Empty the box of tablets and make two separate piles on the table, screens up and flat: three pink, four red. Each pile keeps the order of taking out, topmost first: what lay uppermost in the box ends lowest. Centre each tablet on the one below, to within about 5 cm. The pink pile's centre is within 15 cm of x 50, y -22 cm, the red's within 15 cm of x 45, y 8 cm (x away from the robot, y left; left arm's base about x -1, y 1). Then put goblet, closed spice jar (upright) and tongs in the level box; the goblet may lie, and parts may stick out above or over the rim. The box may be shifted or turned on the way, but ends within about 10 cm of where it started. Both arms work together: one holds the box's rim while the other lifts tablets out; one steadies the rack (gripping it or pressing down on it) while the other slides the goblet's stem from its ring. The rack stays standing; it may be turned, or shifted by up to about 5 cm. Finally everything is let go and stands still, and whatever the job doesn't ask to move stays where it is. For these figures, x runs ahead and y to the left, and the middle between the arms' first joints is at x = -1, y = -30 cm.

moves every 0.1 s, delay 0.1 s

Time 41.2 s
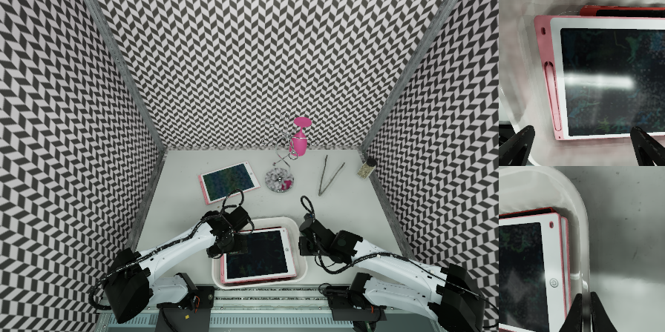C552 R548711318475591533597524508008 L480707310505600499599495509091

R511509500498505496493 L504516505
R511509500498505496493 L504517504
R511509499498505496493 L504514504
R511509499498505496493 L504513504
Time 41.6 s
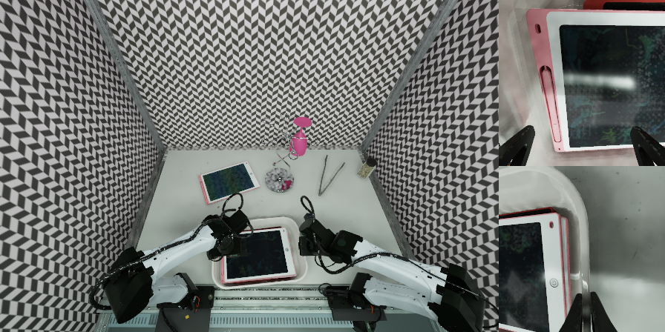C552 R548711318475591533597524508008 L480712310506600500599494509091

R511509500498505496493 L503512504
R511509500498505496493 L502513503
R511509500498505496493 L502513502
R511509500498505496493 L502513503
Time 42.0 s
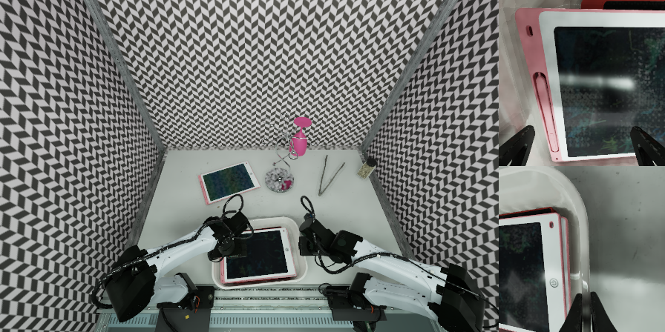C552 R548711318475591533597524508008 L480715310507600500599493509091

R511509500498505496493 L502511503
R511509500498505496493 L502508503
R511509500498505496493 L502505502
R511509499498505496493 L501505502
